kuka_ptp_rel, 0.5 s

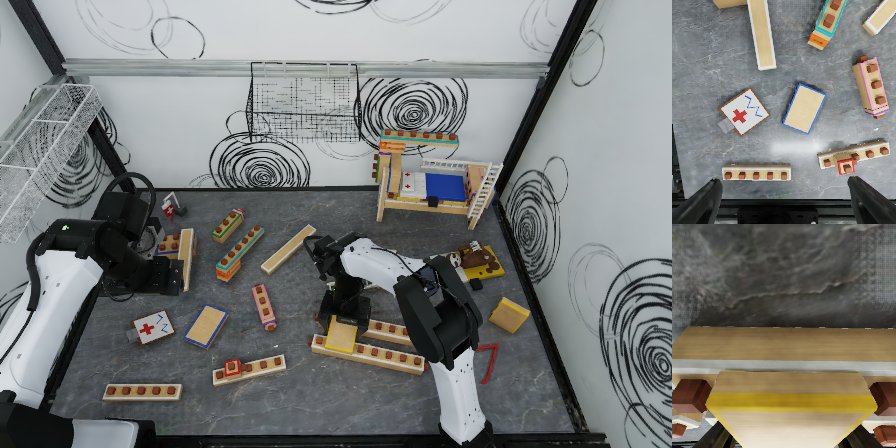R joints 35 118 85 -68 -13 47, 254 -81 43, -28 6 -96, -22 -98 0, 64. L joints -4 78 82 -79 -2 -5, 265 291 227, 26 0 -97, 0 -100 0, 90. Camera -131 -49 897, 64 -2 -77, -1 -100 1

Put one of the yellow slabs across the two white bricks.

R: PTP_REL {A1 -0.32, A2 -0.09, A3 -1.19, A4 0.55, A5 -0.10, A6 0.62}
R: GRIP(22.2)
